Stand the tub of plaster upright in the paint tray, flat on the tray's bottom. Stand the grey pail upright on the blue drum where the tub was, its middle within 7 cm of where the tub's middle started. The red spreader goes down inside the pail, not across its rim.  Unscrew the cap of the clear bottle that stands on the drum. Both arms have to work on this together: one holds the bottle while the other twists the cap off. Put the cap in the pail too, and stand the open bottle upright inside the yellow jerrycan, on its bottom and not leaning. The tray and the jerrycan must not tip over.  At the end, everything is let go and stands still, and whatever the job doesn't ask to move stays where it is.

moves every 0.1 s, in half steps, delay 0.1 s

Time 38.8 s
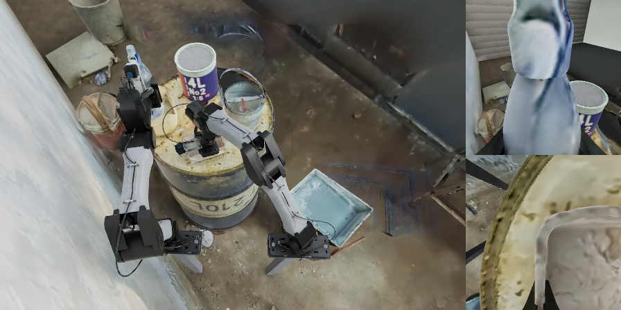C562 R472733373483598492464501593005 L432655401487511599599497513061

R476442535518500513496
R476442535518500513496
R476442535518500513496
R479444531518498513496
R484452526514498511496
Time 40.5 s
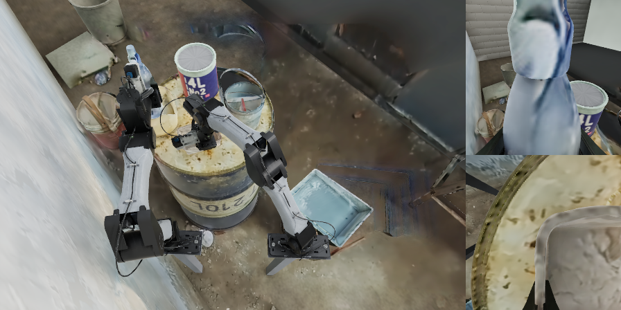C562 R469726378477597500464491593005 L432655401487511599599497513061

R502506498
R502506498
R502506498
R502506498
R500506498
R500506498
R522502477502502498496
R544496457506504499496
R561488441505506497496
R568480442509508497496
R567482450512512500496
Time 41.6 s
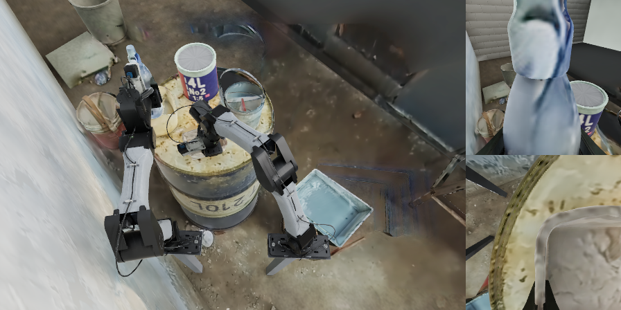C562 R475725371476597503465488593005 L432655401487511599599497513061

R571490451511512498496
R579500452507514497496
R580506457507516497496
R580508461507516497496
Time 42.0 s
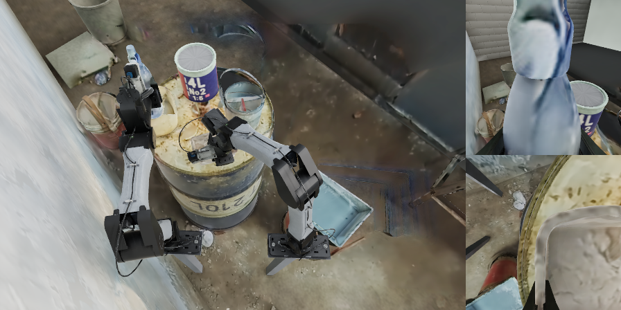C562 R485721361472596510468481593005 L432655401487511599599497513061

R585510467506518499496
R586512472508518499496
R586514472506518499496
R585520474504518499496
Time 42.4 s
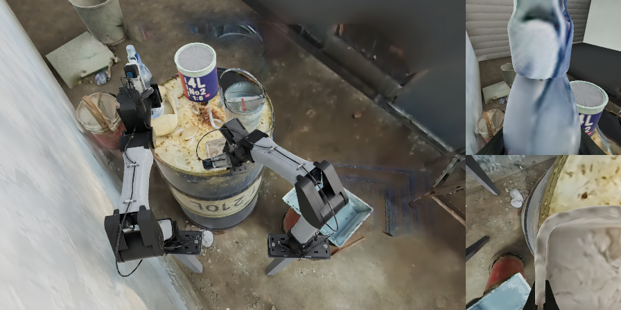C562 R499720354470594518475474593005 L432655401487511599599497513061

R587524476504516501496
R585528478504516501496
R583532475502514500496
R579536477500512502496
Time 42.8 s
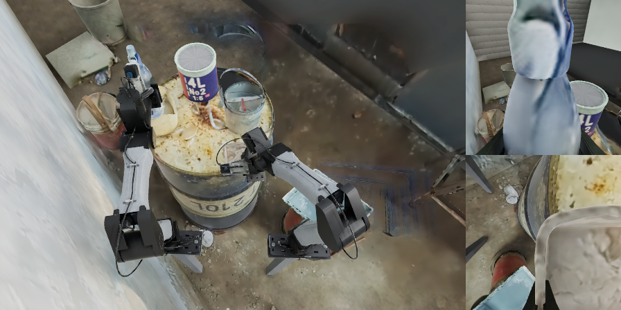C562 R512721350469592525485470594005 L432655401487511599599497513061

R575538478499510504496
R574544480497508504496
R572548482497508506496
R568550483497506506496
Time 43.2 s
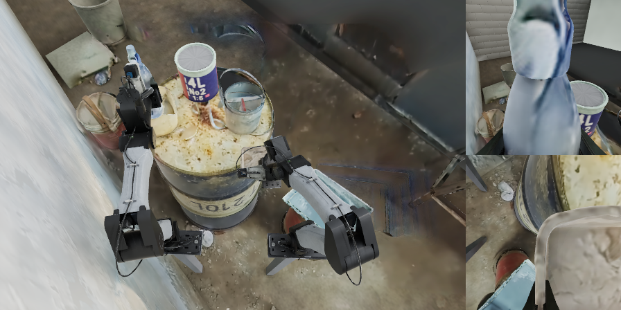C562 R526725347469590530495467594005 L432655401487511599599497513061

R564556482495506507496
R561560484495506507496
R555560485492504509496
R553564485490504509496
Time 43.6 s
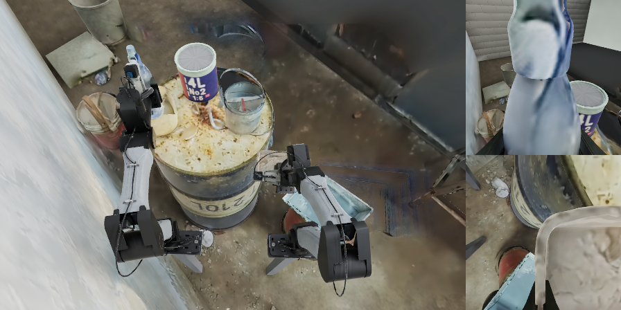C562 R539731346470589534505465594005 L432655401487511599599497513061

R549568488490504511496
R545574487488502512496
R539582482486502512496
R535586484486504514496
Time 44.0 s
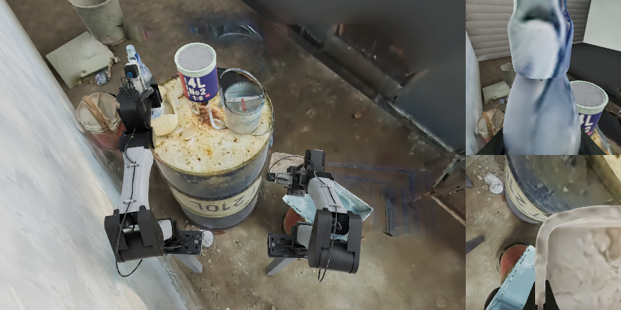C562 R551741348471588537514465593005 L432655401487511599599497513061

R531584483486504514496
R530586481483506515496
R525588482481506515496
R521586481483506515496
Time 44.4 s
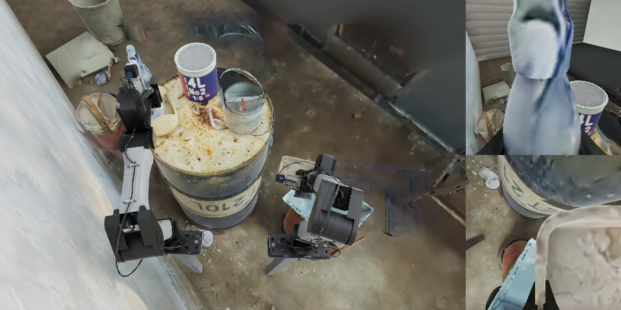C562 R560750349473589538520467592005 L432655401487511599599497513061

R519586481483508517496
R520584487485510516496
R520582491485510516496
R522580500486512514496
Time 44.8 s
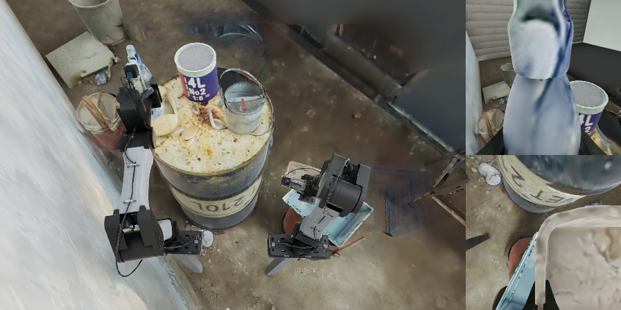C562 R566763348474590534527473592005 L432655401487511599599497513061

R529580507488514512496
R528580503488514512496
R527584494484516512496
R526588490482518509496
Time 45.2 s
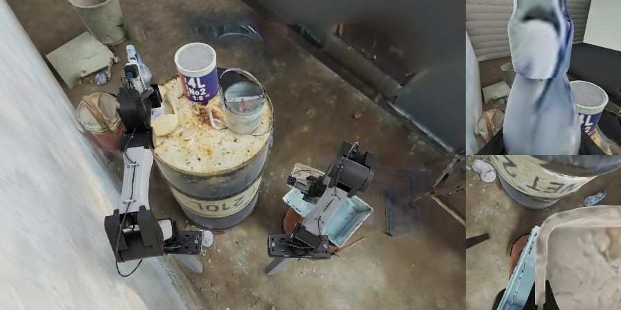C562 R575775352475591533536477590005 L432655401487511599599497513061

R526588490482518509496
R528588488482520509496
R531590485482522509496
R529588483482524509496
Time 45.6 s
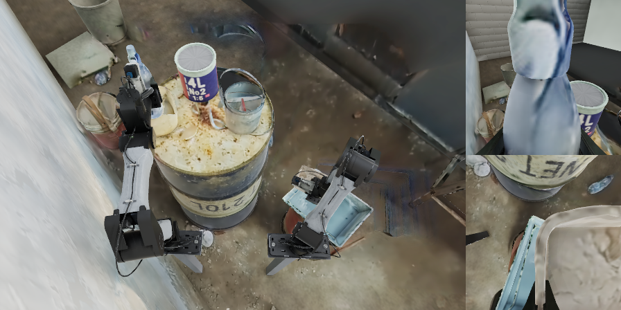C562 R582785354479592532542479588005 L432655401487511599599497513061

R530588481482524509496
R532590479481526507496
R532588479481524507496
R535586473481526507496
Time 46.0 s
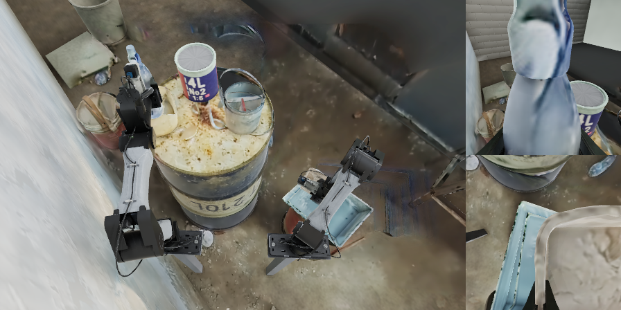C562 R591795356483594530551482584005 L432655401487511599599497513061

R539584472483528507496
R536582465481528507496
R533586463481528507496
R531588461480526509496
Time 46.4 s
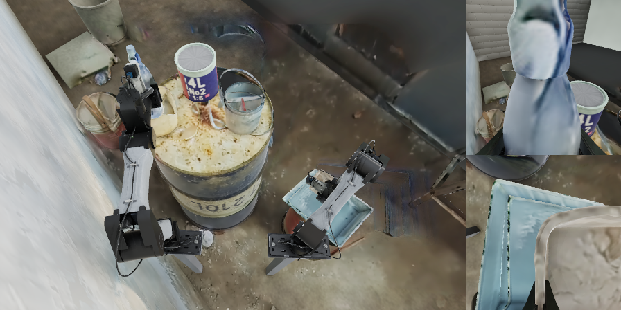C562 R604805359491595529562483577005 L432655401487511599599497513061

R521584457480524509496
R503596456482518509496
R483608459484512512496
R468614458486508514496
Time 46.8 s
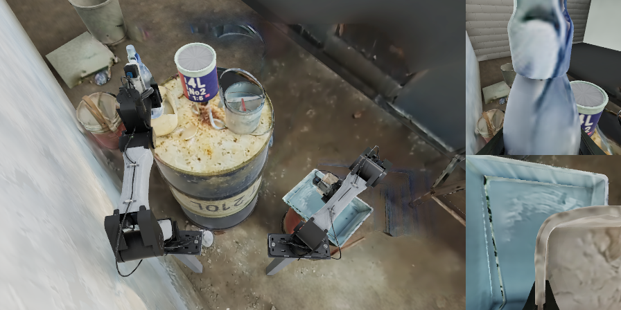C562 R611813358495596526568484572005 L432655401487511599599497513061

R461614457488506512496
R464606460490506511496
R469596464490506509496
R469584464490506511496
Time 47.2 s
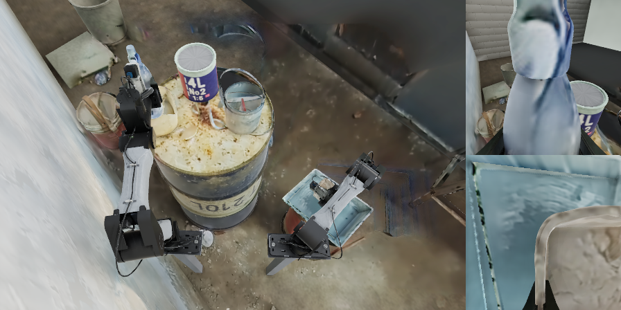C562 R611827358493597525568486572005 L432655401487511599599497513061

R467568464490506511496
R466562462490506511496
R464560460490504511496
R461560457490504511496
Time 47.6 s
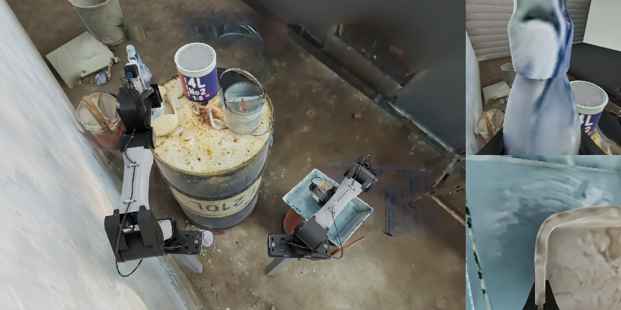C562 R612833358494597525568486571005 L432655401487511599599497513061

R459558455490504511496
R459556455490504511496
R461556457490504511496
R462554459490504511496
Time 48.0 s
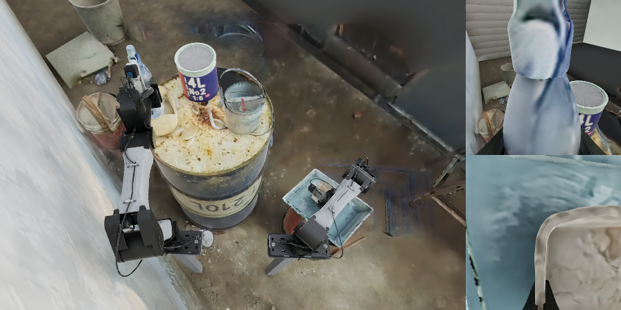C562 R611836358494597525569486571005 L432655401487511599599497513061

R462550459490504511496
R461544457490504511496
R459542455490504511496
R459540455490504511496
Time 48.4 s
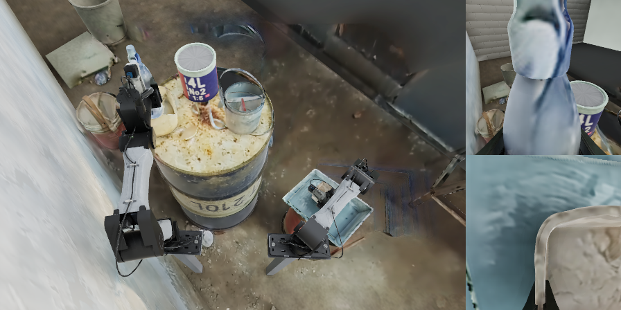C562 R612838359494597525568485571005 L432655401487511599599497513061

R459540455490504511496
R459538457490504511496
R461538457490504511496
R462532459490504511496
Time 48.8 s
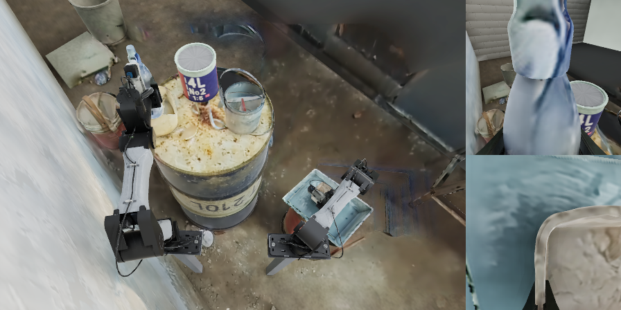C562 R610840357493597524569487571005 L432655401487511599599497513061

R472522471493504507496
R481514479495504505496
R481514479495504505496
R481512479495502505496
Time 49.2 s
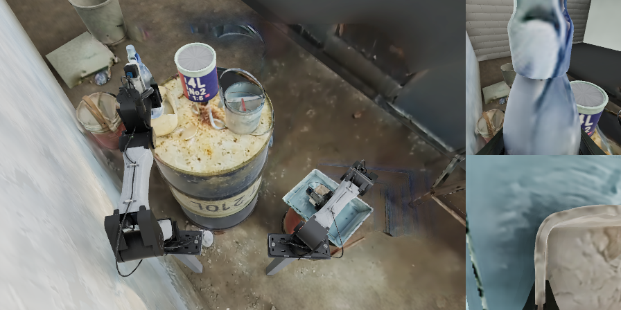C562 R609841356492597524569488571005 L432655401487511599599497513061

R483512479495502505496
R483512481495502505496
R483512481495502505496
R483512481495502505496
R485510481495502505496
R485510481493502505496
R485510483495502503496
R487510484495502503496
R485510481495502503496
R483510481493502505496
R483510481493502505496
R485510483495502503496
R487510484495502503496
R485510481493502503496
R483512481493502505518
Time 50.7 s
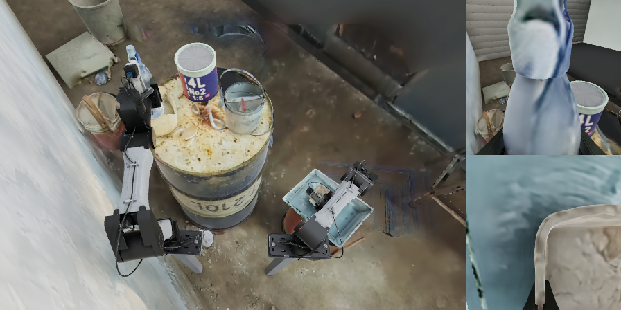C562 R609841356492597524569488571005 L432655401487511599599497513061

R483512481493502505518
R487510484495500503531
R492508488496498499519
R499508494497496495510
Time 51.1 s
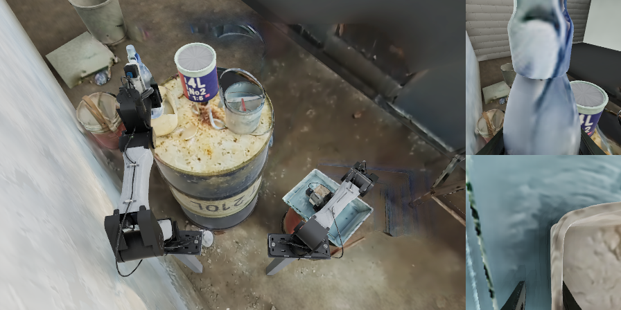C562 R607842354488597523572492569035 L432655401487511599599497513061

R504508501497496493500
R504482499495496493500
R507458495495496493500
R509430493495496493500
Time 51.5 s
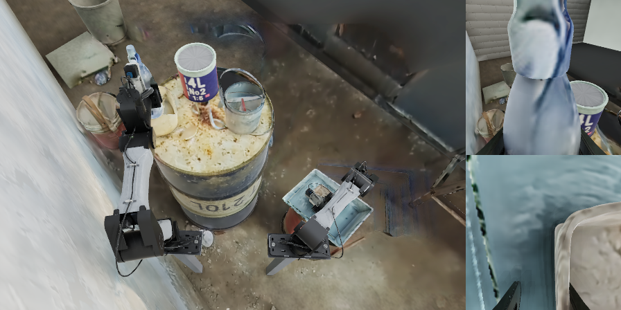C562 R606841353488596523572492569040 L432655401487511599599497513061

R518402503499496492500
R530384517504496490500
R535404524504494488500
R522406528502502490500
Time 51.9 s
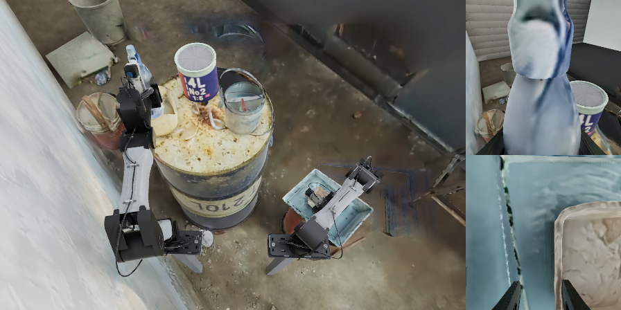C562 R604831349487597520573496569040 L432655401487511599599497513061

R509402530497510491500
R501390533495516493500
R506412539498512489500
R501412541498514489500
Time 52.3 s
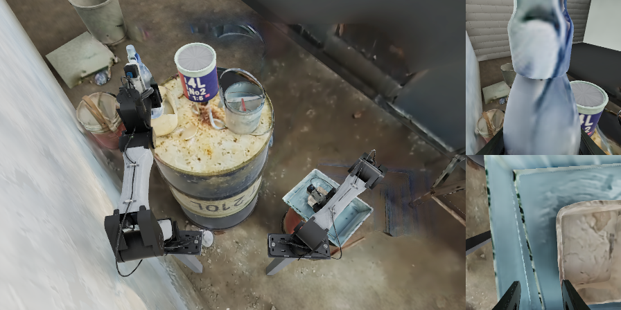C562 R601819349487598517578499562040 L432655401487511599599497513061

R490408533495518493500
R480396533495520495500
R495416540499514492500
R493416541501516492500
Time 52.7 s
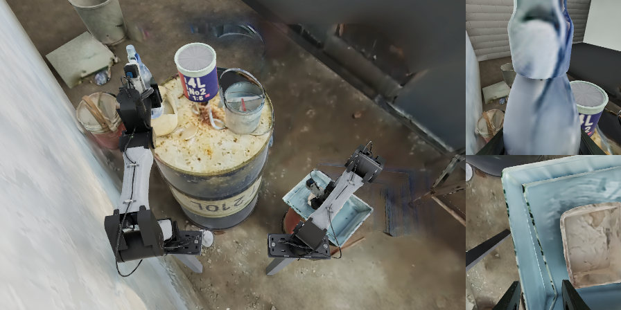C562 R596808350488598513584503554040 L432655401487511599599497513061

R480412533499520496500
R466400533496522497500
R483418540503516494500
R484420538503518494500
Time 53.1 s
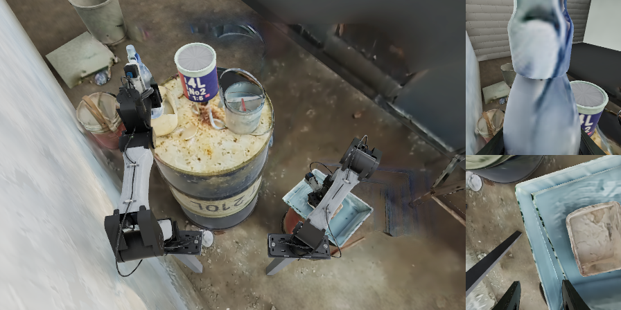C562 R591800351486599510589508545040 L432655401487511599599497513061

R471416530500520498500
R459404530500520500500
R475420538505516497500
R476422536506518499500 L517504493501508504490
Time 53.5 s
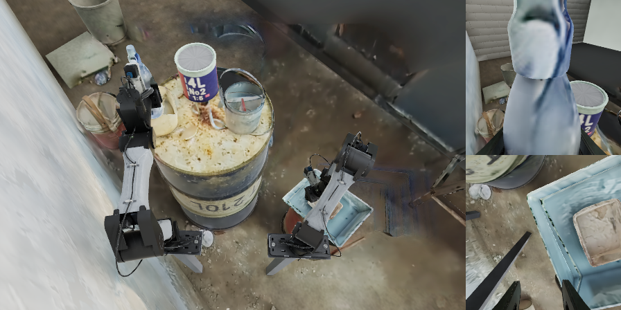C562 R585790352485599508593512534040 L432655401487511599599497513061

R463418528504520501500 L535510486505514509490
R450406530504522503500 L548514480506520513490
R465422537508516501500 L546512479502518511490
R464422535508518503500 L550510480504520513490
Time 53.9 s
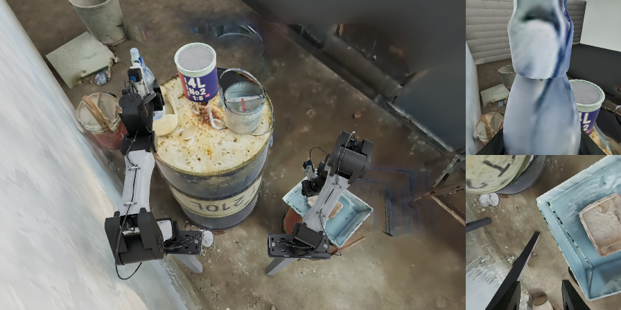C562 R580781353484598506596514522040 L434657400491509599600500509061

R455418525505520507500 L552512478506522515490
R446404530507520507500 L561520476505524517490
R460422534510516504500 L548516482504520515490
R459422530509516506500 L548518482506522515490
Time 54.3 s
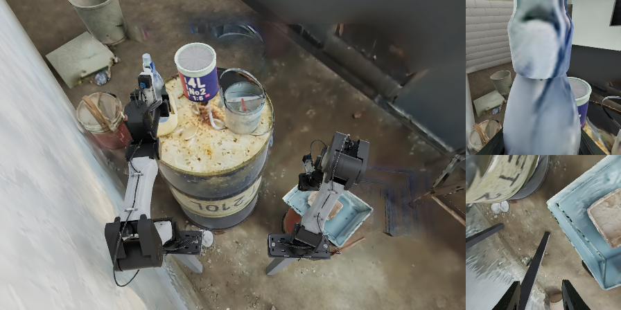C562 R574771355481598506598518510040 L441659397499506600600505500061

R452418522505518507500 L550520480508522515490
R446404530509522508500 L561526478507526517490
R460420534513516504500 L550522482504520515490
R460418532511518506500 L546524481506520515490
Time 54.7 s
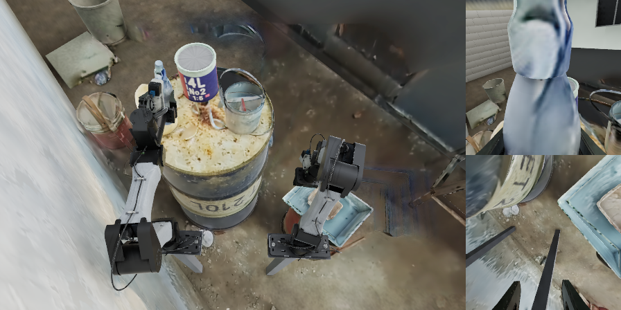C562 R567762356478597506597523498040 L448662395509503600599512491061

R455412525509518510500 L548524482507522517490
R450398534511520510500 L554532479507524519490
R464412545517516505500 L545526483504520515490
R464410547517516505500 L545528483505520517490
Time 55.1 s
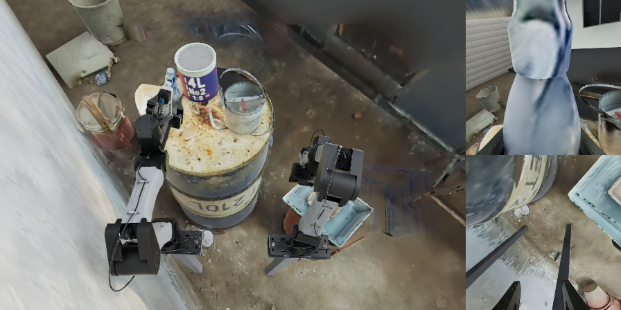C562 R561753355473596505595527485040 L454666393517501598597518483061

R458404536513518508500 L546528481509522518490
R451390536515520509500 L552538480509524520490
R463406540517516505500 L543538485503520517490
R462404536517516507500 L543542487501520516490
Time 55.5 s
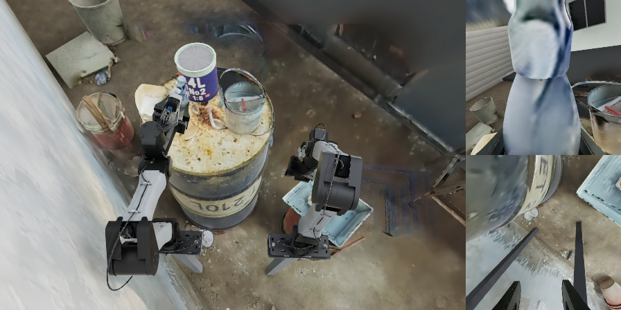C562 R555742357470595509591531472040 L461670391527497596593527474061

R457402529513518508500 L544544489503522519490
R451388528514520511500 L550556490505524521490
R462402532517514507500 L542552493501520516490
R461402528517516509500 L542554491499520518490
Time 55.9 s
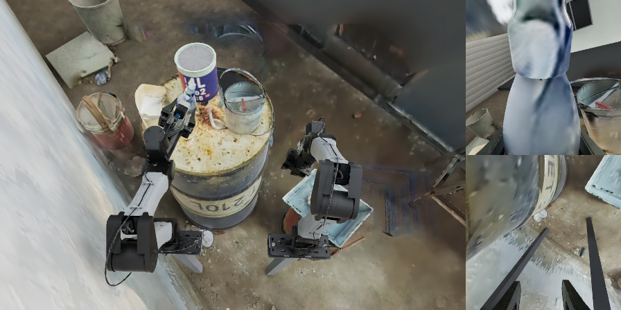C562 R550733358467594510586534463040 L466673389535495594589534469061

R458398521513518508500 L543552487503522519490
R450384522514520511500 L549556486505524521490
R462400524517514507500 L538552488499520516490
R460402520517516509500 L540554488499520518490
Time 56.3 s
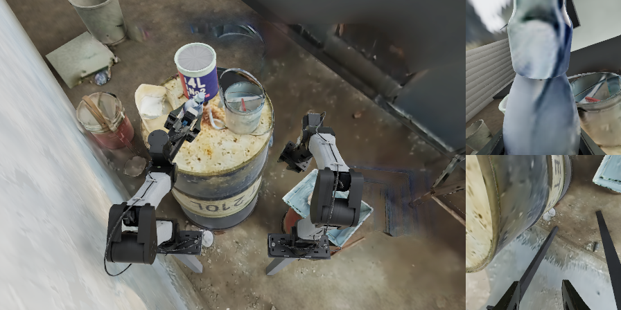C562 R545723360465593513580537452040 L471679388543495590583541462061

R455398513512518510500 L543550485505520519490
R449384512514520512500 L549558484507524521490
R459398515517514509500 L539554486501520516490
R458400511517516509500 L539554484501520518490
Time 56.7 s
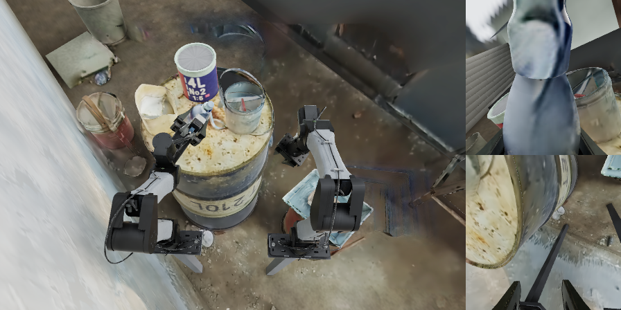C562 R540713361462591516572540443040 L476684387552495586576549457061

R454398507512518510500 L544550481503522519490
R448384506512520512500 L550554478505524521490
R461398506515514509500 L537548482503520517490
R457400503514516511500 L525536484500512512490
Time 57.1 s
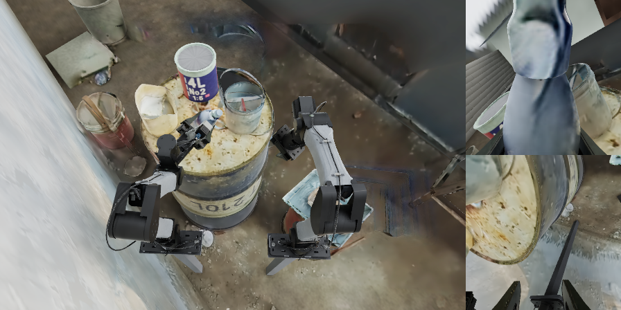C562 R534701363460589520562543434040 L482690385560498580567556451061

R452398498512518510500 L514524488499508508490
R443386499514520512500 L510518489499506506490
R458404499515516509500 L510518489499504504490
R458410497513518508500 L508518491
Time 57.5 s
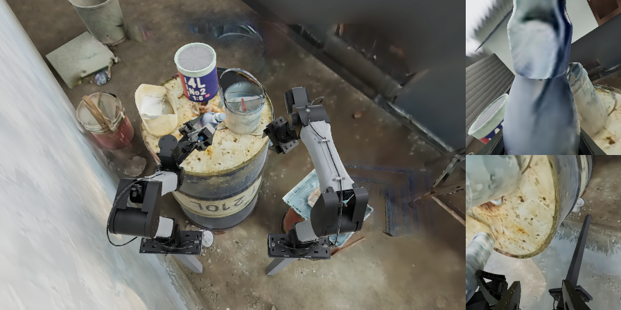C562 R527692365457587523554545429040 L483691385562498579565558451061

R452408494511520508500 L507516493
R444398497511524510500 L503510496
R460420497511518508500 L503504496
R458430499507520507500
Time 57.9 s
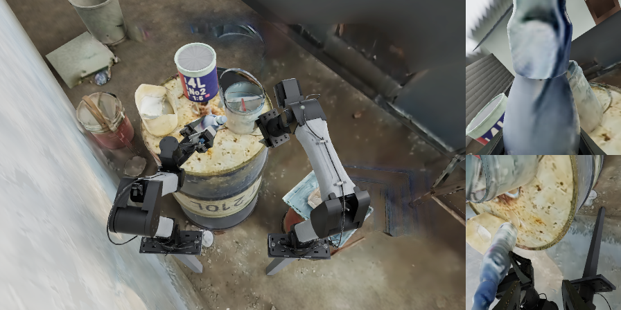C562 R519681365454584528543549424040 L484693384563499578564558449061

R449430500505522507500
R443426499507520507500
R448428497509522508500
R456436497509520508500
